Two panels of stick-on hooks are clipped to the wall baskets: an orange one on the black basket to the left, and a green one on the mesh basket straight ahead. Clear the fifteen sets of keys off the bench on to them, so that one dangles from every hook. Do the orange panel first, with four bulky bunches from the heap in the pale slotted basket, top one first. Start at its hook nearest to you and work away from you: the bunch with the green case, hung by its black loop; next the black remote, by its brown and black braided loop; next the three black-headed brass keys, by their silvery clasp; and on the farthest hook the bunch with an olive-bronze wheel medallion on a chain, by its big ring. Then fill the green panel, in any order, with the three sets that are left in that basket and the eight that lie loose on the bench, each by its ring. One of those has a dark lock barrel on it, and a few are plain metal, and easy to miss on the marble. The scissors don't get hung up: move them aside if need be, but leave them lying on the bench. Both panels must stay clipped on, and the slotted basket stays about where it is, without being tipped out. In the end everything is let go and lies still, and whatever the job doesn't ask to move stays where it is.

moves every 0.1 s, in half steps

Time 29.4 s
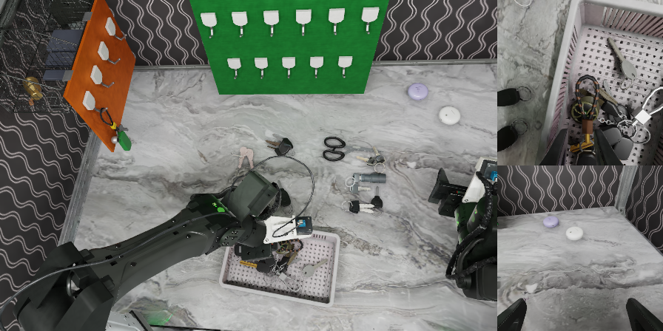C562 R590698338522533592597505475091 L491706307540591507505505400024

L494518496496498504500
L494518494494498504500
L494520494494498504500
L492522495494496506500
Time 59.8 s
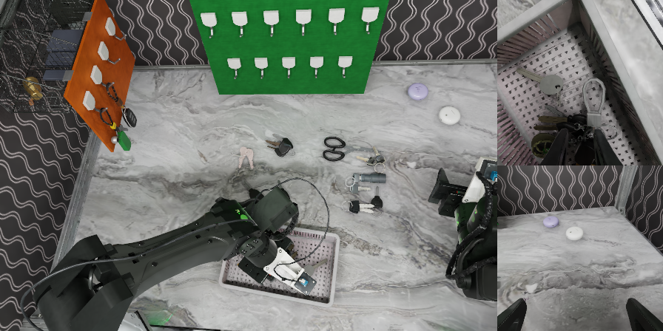C562 R590698338522533592597505475091 L493709291530594485439507421024

L507492490496502494500
L507492490496502494500
L505492492496500494500
L505492492496500494500
L505492492496500496500
L505492492
L505492492
L503498490
L499502488494500498500
L497508488492500502500
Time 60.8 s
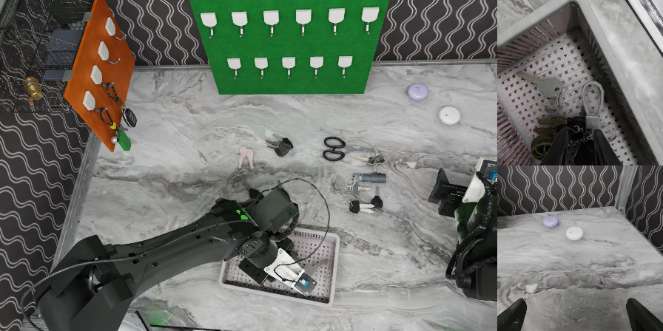C562 R590698338522533592597505475091 L493709291531594484439507421024

L493514486492500504500
L493514486490500505500
L493520486490500505500
L491522487490500507500
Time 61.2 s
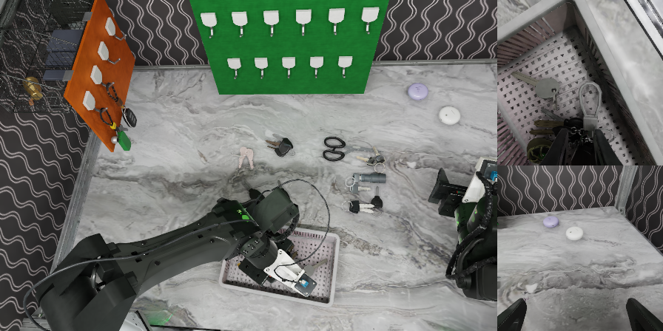C562 R590698338522533592597505475091 L493710290530594483438505421024

L491524487490500507500
L491524487490500507500
L491526487489500509500
L491524487490500507500
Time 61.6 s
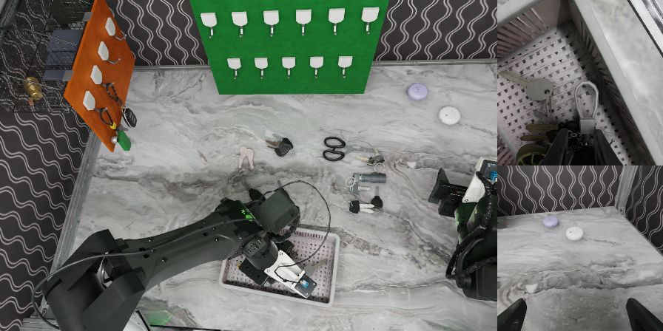C562 R590698338522533592597505475091 L492713289527594481438502421024

L491520487490500507500
L493512490494500502500
L493510490494500502500
L495510490494500502500
L493510490494500502500
L493510490494500502500
L493510490494500502500
L493510490494500502500
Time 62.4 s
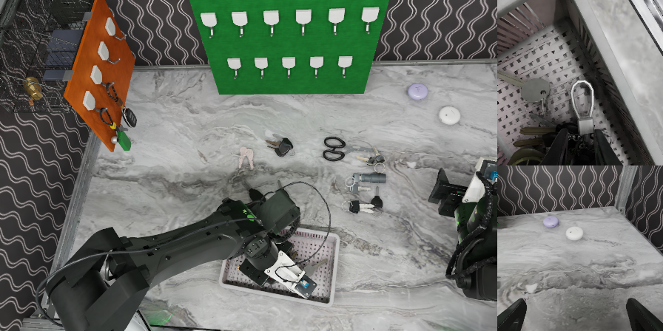C562 R590698338522533592597505475091 L492713289526594480438501421024

L493510490494500502500
L495510490494500502500
L498508492
L498504496
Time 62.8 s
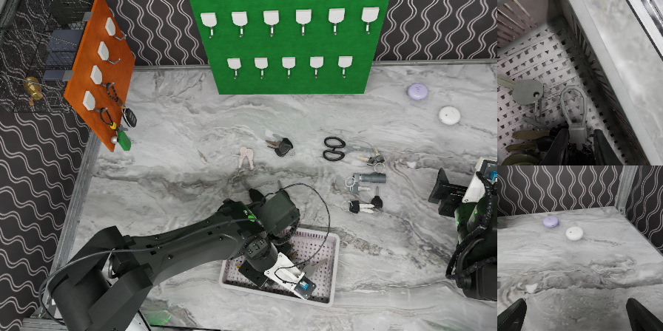C562 R590698338522533592597505475091 L491715288525594478438499421024

hold
hold
L500500498498500500495
L500500498498500500495
L500500498500500500494
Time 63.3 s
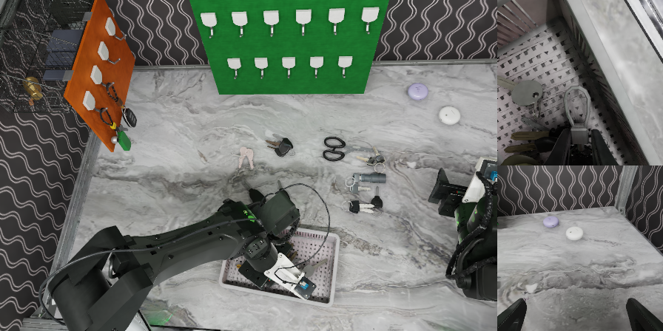C562 R590698338522533592597505475091 L491715288526594478438498421018

L500500500500500500494
L500500500500500500494
L500500500500500500494
L500500500500500500495
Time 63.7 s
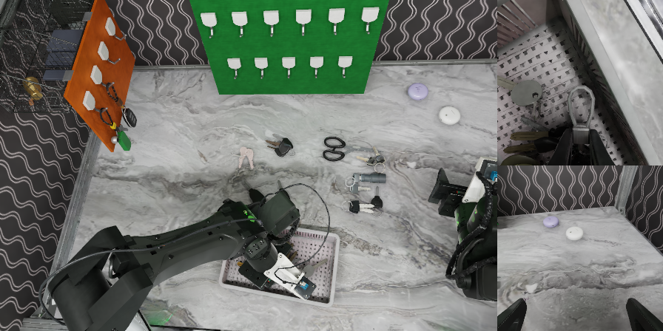C562 R590698338522533592597505475091 L491715288526594478438498421015

L500500500500500500495
L500500500500500500507
L509470513507500492500
L518438525515500481500
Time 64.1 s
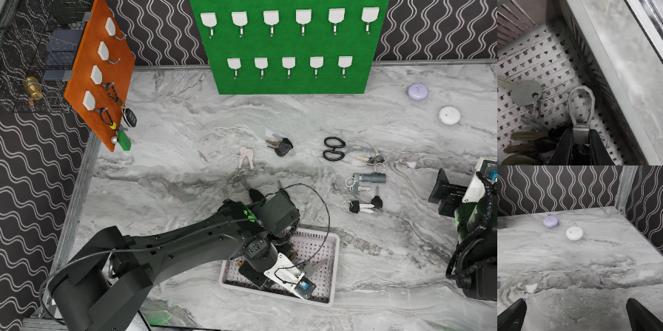C562 R590698338522533592597505475091 L491714288526594478438499421015

L524408535522500471500
L531384540528500464500
L528382538528500462500
L524388533526500466500
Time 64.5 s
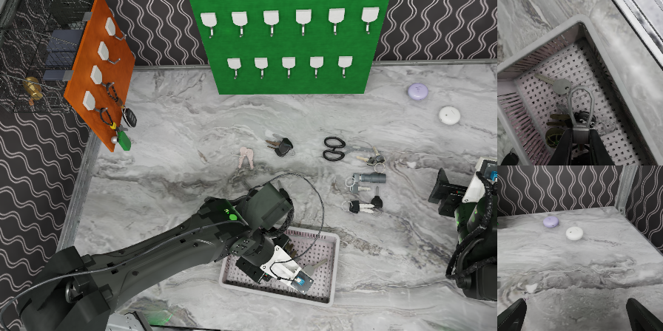C562 R590698338522533592597505475091 L494701291539591488439515422015

L517420523518500475500
L513444517513500483500
L513464517509500489500
L511470517507498492500
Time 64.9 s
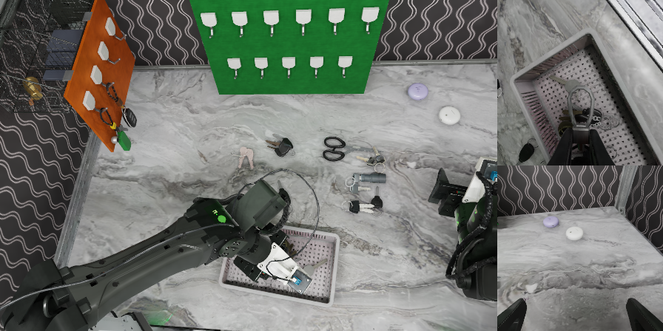C562 R590698338522533592597505475091 L494697292543590490440520423015

L511470517509498489500
L513468517509498489500
L513468517509500489500
L513468517509500489500
L513468517509500489500
L513468517509498489500
L513468517509498489500
L511470517507498492500
L511472517507498492500
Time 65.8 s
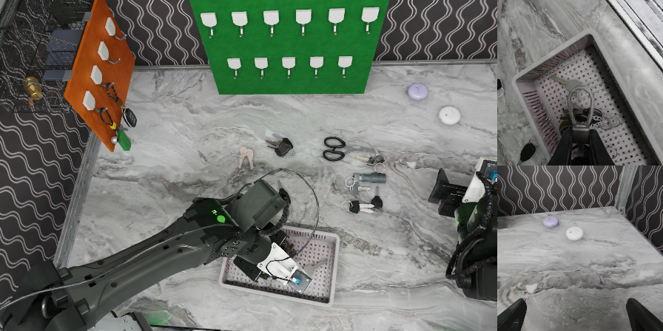C562 R590698338522533592597505475091 L495696292543590491440521423015

L511474517507498492500
L509476513507498492500
L509476513507500492500
L509476513507500492500
L509476513507500492500
L509476513507498492500
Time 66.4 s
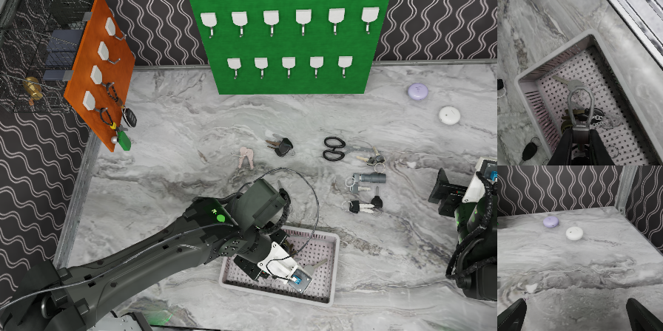C562 R590698338522533592597505475091 L495696292544590491440522423015

L509476513507498492500
L509478511506498494500
L509482511506498494500
L509484511506498494500
L509484511506500494500
L509484511506500496500
L494472534506474502500
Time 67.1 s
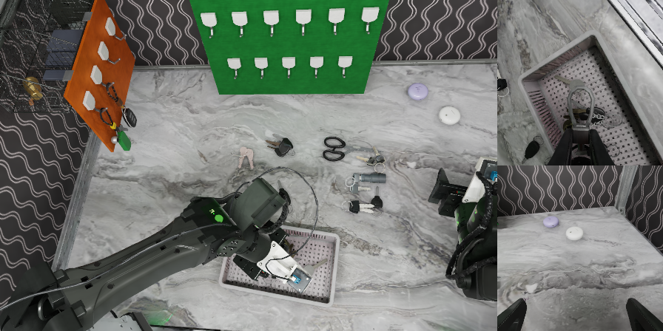C562 R590698338522533592597505475091 L495695293545589492440523423015

L478460558506450508500
L463450578509428513500
L451448585509418517500
L445452586511412519500
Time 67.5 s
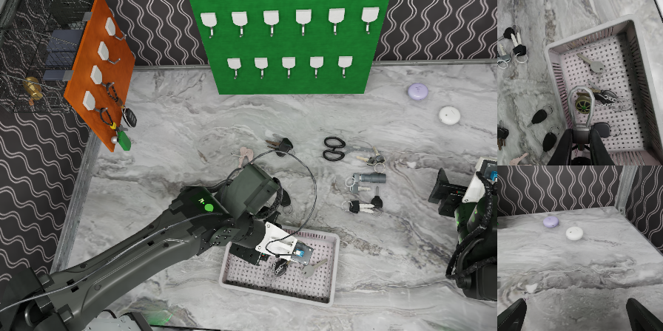C562 R590698338522533592597505475091 L491689302540591506464522410015

L439458584511408519500
L437460584513406517500
L435458586515406515500
L435456588517404513500
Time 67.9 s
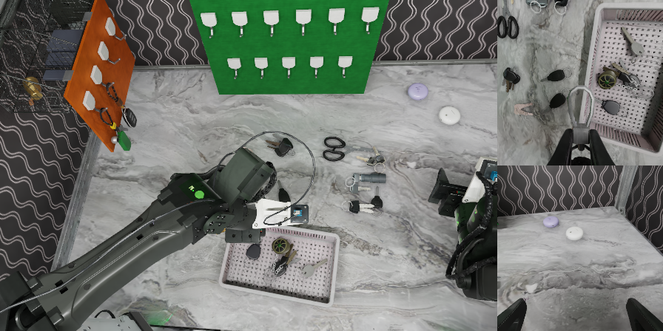C562 R590698338522533592597505475091 L484682314527593525501525403015

L435460588519404511500
L433466588521404511500
L431470588523404511500
L431468588527406508500
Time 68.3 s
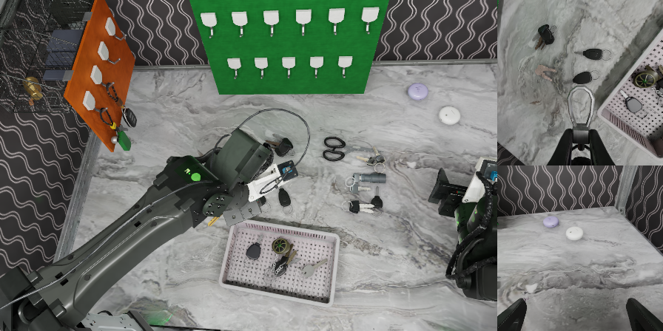C562 R590698338522533592597505475091 L477677325511591539540532414015

L431464588530406506500
L429462589534406504500
L429460589538408504500
L429458589542408501500
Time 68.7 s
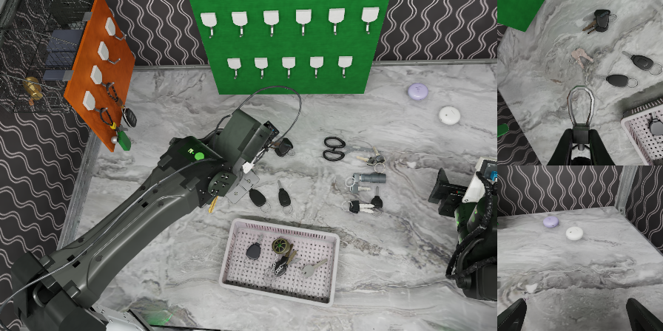C562 R590698338522533592597505475091 L469673337492586550570541442015

L427458587546410501500
L427456587550410501500
L425456585552412501500
L425454585556414501500
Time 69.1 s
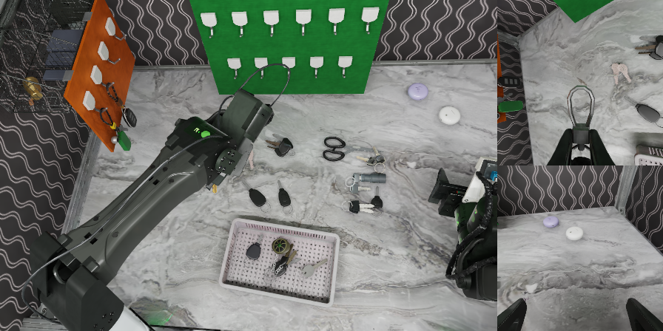C562 R590698338522533592597505475091 L461669349473577558587545481016

L425454583558416502500
L425452581562418502500
L425450581564420502500
L423450577568422504500
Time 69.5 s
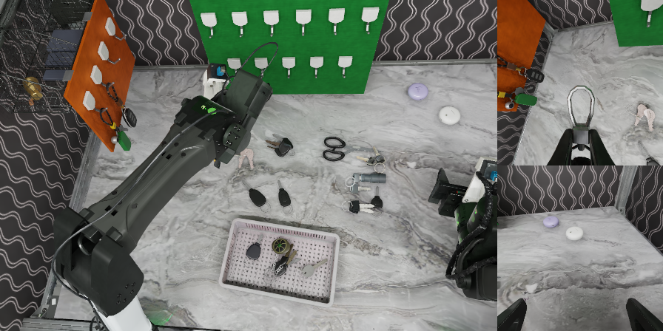C562 R590698338522533592597505475091 L453665361453564561588541524016

L423448577570424506500
L424450573575428507500
L424450573577430507500
L424450569579434509500
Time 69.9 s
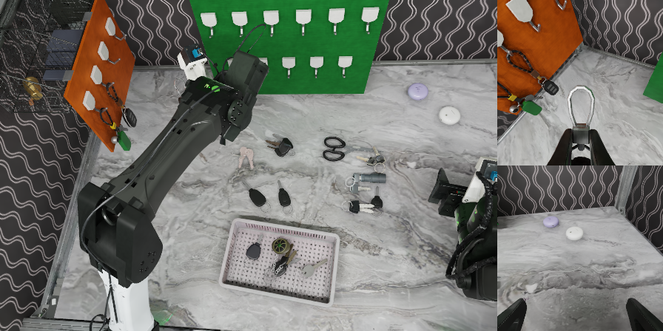C562 R590698338522533592597505475091 L445662372437551559577529557016

L428446571583436511500
L428450567579440513500
L428454565575446513500
L423468557557458514500
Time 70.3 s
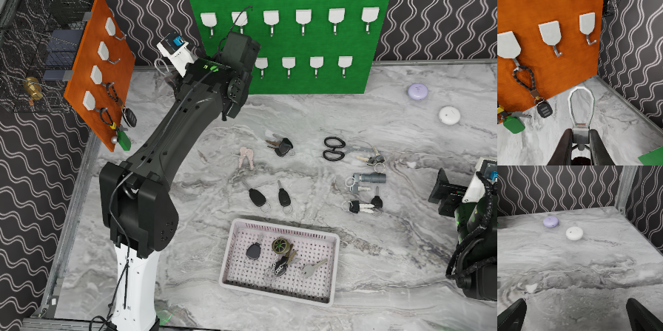C562 R590698338522533592597505475091 L435659385421531553556502582015

L421478551543468515500
L423488547529478516500
L429500543519484517500
L440514528509488515500
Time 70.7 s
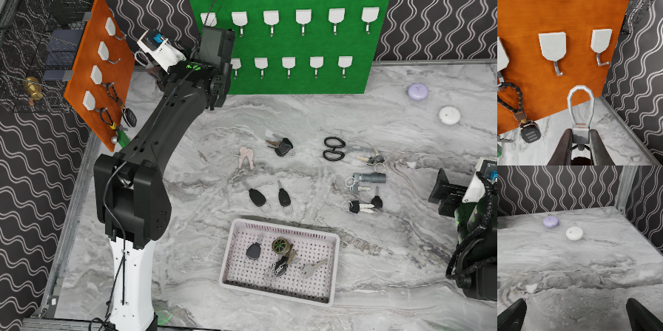C562 R590698338522533592597505475091 L424660393417524550549493587015

L449508515509490513500
L468498506509492511500
L482488499509494509500
L492472497510494507500
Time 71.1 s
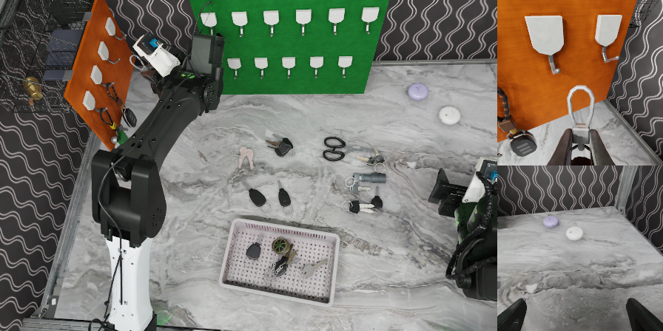C562 R590698338522533592597505475091 L419665395416522549549495587015

L492468493510492507500
L491470491508492505500
L491472489508492505500
L489472489508492505500
L489472489508492505500
L491472489506492506500
L491472489506492508500
L491472487506492508500
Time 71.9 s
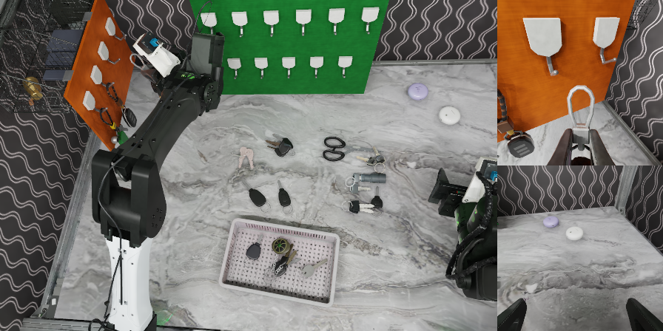C562 R590698338522533592597505475091 L420664396416522549549494587015

L489472487506492506500
L489472487506492506500
L489472487506492506500
L489472487506492506500
L489472487506492506500
L491472487506492506500
L491474487506492506500
L491474487506492506500
L491474489506492506500
L491474489506492506500
L491474489506492506500
L491474489506492506500
L491476489506492506500
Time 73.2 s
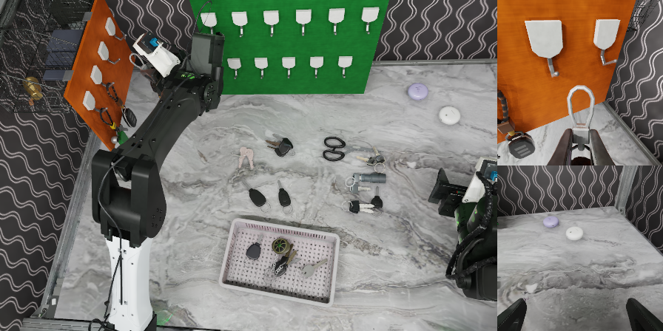C562 R590698338522533592597505475091 L419664396415521549549494587015

L491476489506494506500
L493478490506494504500
L494480492506496504500
L496482492504496504500
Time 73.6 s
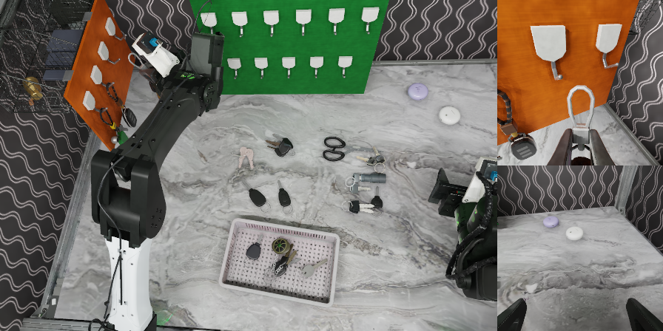C562 R590698338522533592597505475091 L419663395415520548548494587015

L496482492504496502500
L496484492504496502500
L496484492504496502500
L496482492504496502500
L496482492504496502500
L496482492504496504500
L496482492504496502500
L496482494504496502500
L496482492504496502500
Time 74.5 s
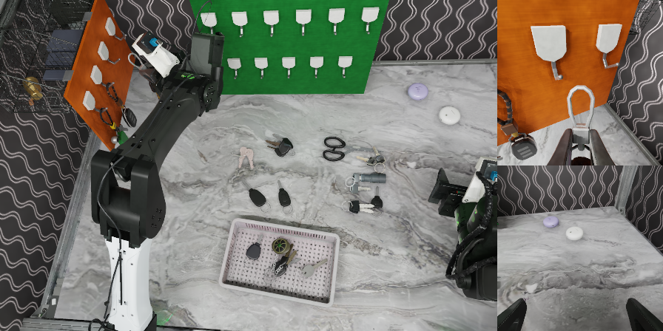C562 R590698338522533592597505475091 L419663395415520548548494587015

L496482494504496502500
L496482494504496502500
L496482494504496502500
L496482494506496502500
L490482495506494502500
L484482493506494502500
L478484493504492502500
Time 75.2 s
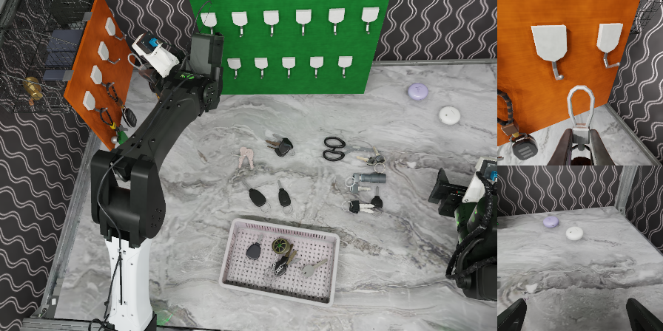C562 R590698338522533592597505475091 L418663395414520548548495588015

L473484492504492502500
L475484492504492502500
L484484493504494502500
L492484493504496502500
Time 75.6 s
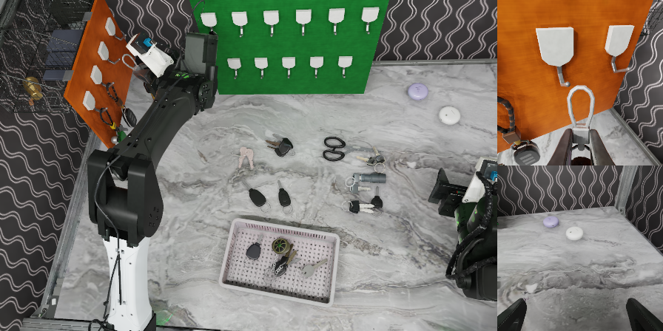C562 R590698338522533592597505475091 L416663395413520546546495589015

L494484492504496502500
L496484492504496502500
L496484492504496502500
L496484492504496502500
L496484492504496502500
L496484492504496502500
L496484494504496502500
L496486494
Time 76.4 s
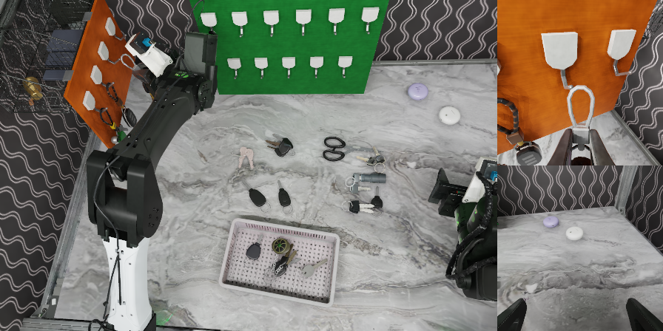C562 R590698338522533592597505475091 L415662394413519545545494589015

L498492498
L498494498
L498496500
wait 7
L494498500
L488498501502498500500
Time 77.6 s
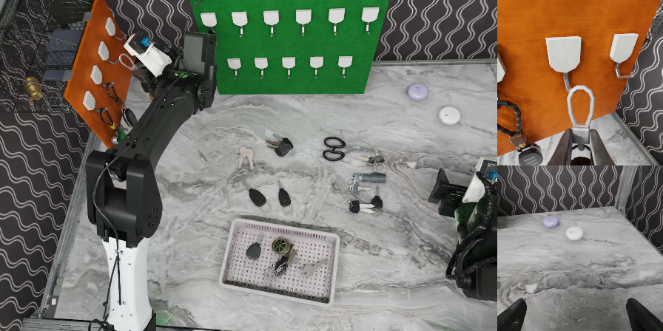C562 R590698338522533592597505475091 L415662394412518545544494589015

L484498501
L486500501500498500500
L486506499498498502500
L488510499496498502500
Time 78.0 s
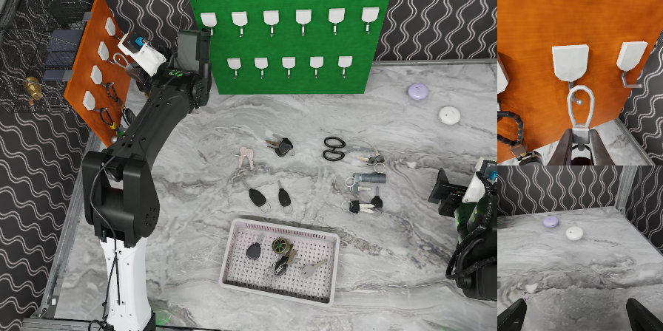C562 R590698338522533592597505475091 L412661394412518543542492590015

L488514499
L488520499494498502500
L490526499492498502500
L492530500492498502500
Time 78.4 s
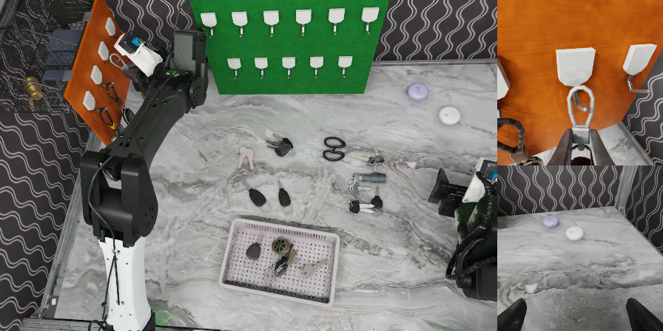C562 R590698338522533592597505475091 L410661394411517542541492591015

L496530500492500502500
L498530502492500502500
L500530502492500500500
L500528502492500500500
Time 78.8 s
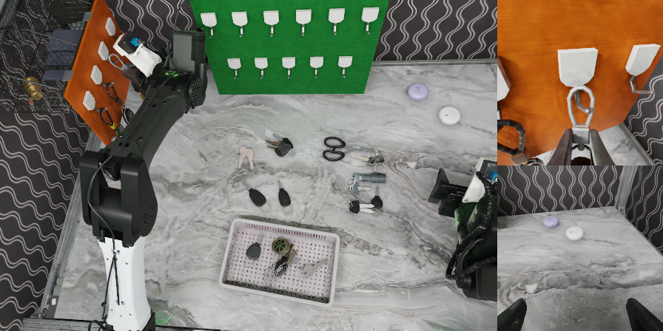C562 R590698338522533592597505475091 L409661394411517541541492591015

L500528502492500500500
L500526504492500500500
L502526504494500500500
L502524504494500500500
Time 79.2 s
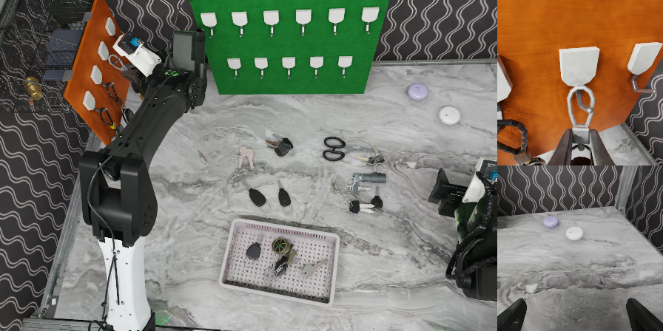C562 R590698338522533592597505475091 L409661393411518541541493591015

L502526506494502500500
L502526506494502502500
L502526506494502502500
L502526504494502500500
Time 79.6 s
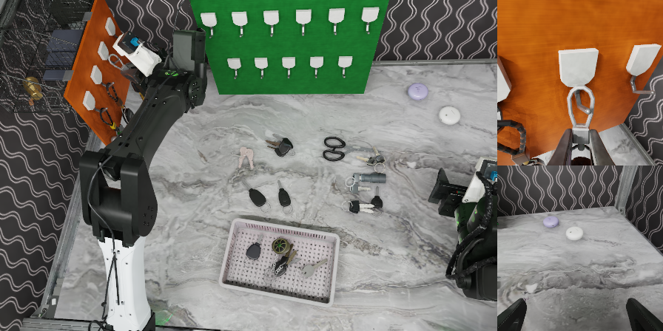C562 R590698338522533592597505475091 L409661393411517541541492591015

L502528504492500500500
L502528502492500500500
L502528502492500502500
L502528504494502502500
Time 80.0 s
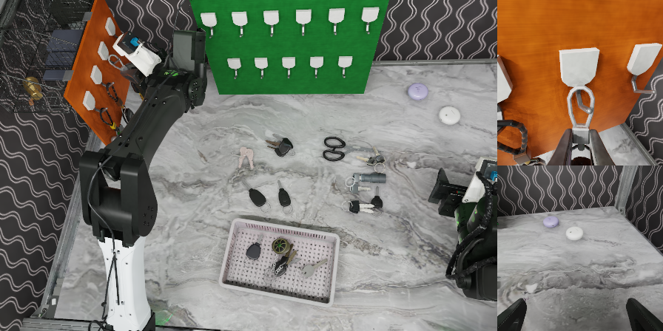C562 R590698338522533592597505475091 L409661393411518541540493591015

L502528504494502500500
L502528504492502500500
L502526504492500500500
L502526504492500500500
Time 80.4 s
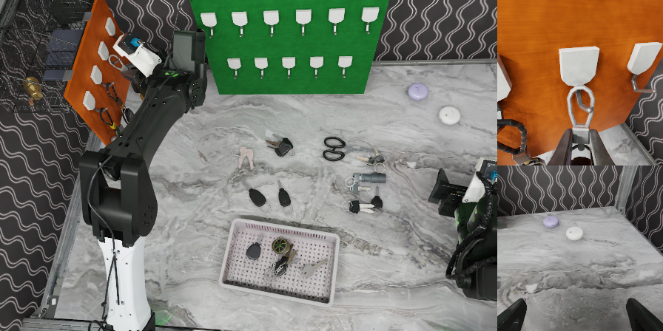C562 R590698338522533592597505475091 L409661393411517541541493591015

L502526504494502500500
L502528506494502500500
L502530506494502500500
L502530504492502500500
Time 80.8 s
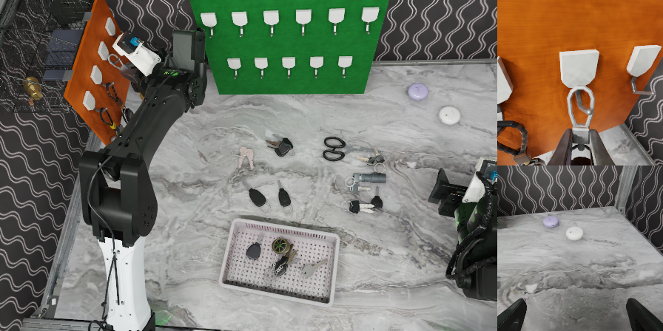C562 R590698338522533592597505475091 L409661393411517541540493591015

L502530504492502500500
L502536504492502502500
L500540504490500503500
L500544504488500503500
L498544502488500503500
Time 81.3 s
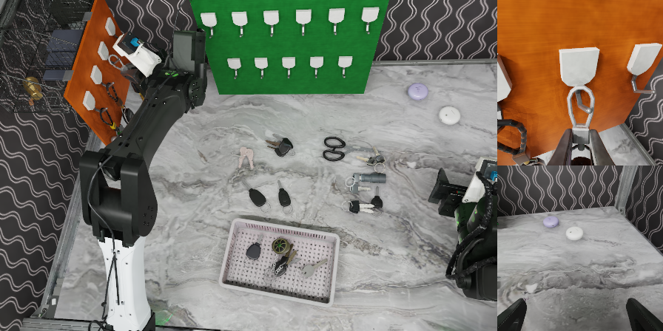C562 R590698338522533592597505475091 L409661393410517541540493591015

L500544502488500503500
L500544502488500503500
L500544504488500503500
L500544504488500503500
L500544504488500503500
L500544504488500503500
L500544504488500503500
L500544504488500503500
L500540502490502501500
L500528500492502500500
